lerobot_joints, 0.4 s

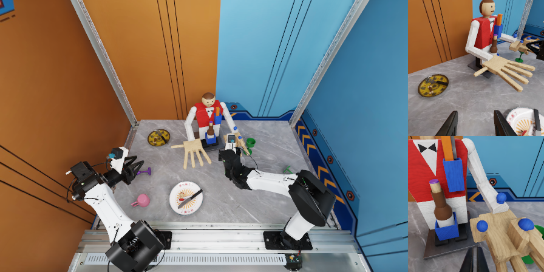R joints 47 96 53 28 47 13, 396 -60 201, 98 -1 -20, -2 -100 -1, 5. L joints 48 59 55 -60 74 63, 246 337 286, 80 -55 -25, -57 -82 0, 41. Camera -123 55 885, 64 1 -77, 0 -100 -1
{"right_j1.pos": 47.2, "right_j2.pos": 96.0, "right_j3.pos": 52.6, "right_j4.pos": 27.7, "right_j5.pos": 46.7, "right_j6.pos": 13.3, "right_grip.pos": 5, "left_j1.pos": 48.4, "left_j2.pos": 59.0, "left_j3.pos": 55.3, "left_j4.pos": -60.3, "left_j5.pos": 74.2, "left_j6.pos": 63.3, "left_grip.pos": 43}

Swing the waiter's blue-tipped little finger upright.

{"right_j1.pos": 45.4, "right_j2.pos": 96.2, "right_j3.pos": 51.2, "right_j4.pos": 29.9, "right_j5.pos": 43.2, "right_j6.pos": 11.8, "right_grip.pos": 6, "left_j1.pos": 48.4, "left_j2.pos": 59.0, "left_j3.pos": 55.3, "left_j4.pos": -60.3, "left_j5.pos": 74.2, "left_j6.pos": 63.3, "left_grip.pos": 44}
